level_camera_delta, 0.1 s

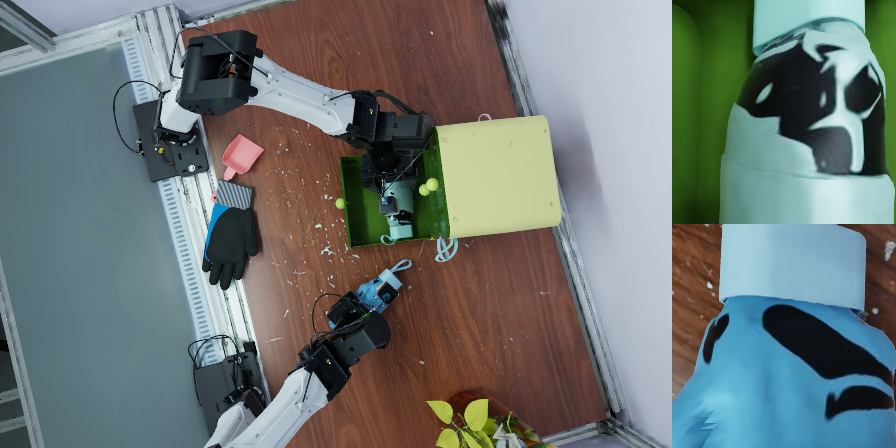R 58 896 -122, 33 88 35, 72 1 -70, 50. L 124 878 133, 34 82 -46, -94 33 -11, 64. Camera 915, -1 100 6, 100 1 0

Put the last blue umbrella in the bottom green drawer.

R500497499500500499459 L483463498499500505499
